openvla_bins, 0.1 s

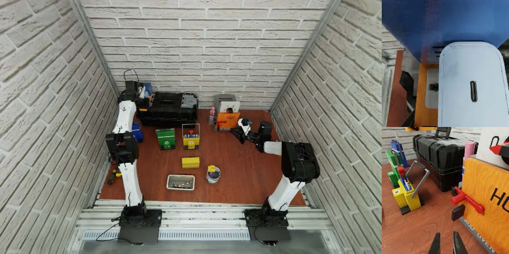R 250 22 928, -82 -28 50, 54 -66 52, 13. L -291 -145 961, 3 -8 100, 100 6 -3, 49. Camera 885, 1 -62 -78

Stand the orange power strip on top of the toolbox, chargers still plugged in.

128 128 128 128 128 128 35 128 128 129 128 128 128 21
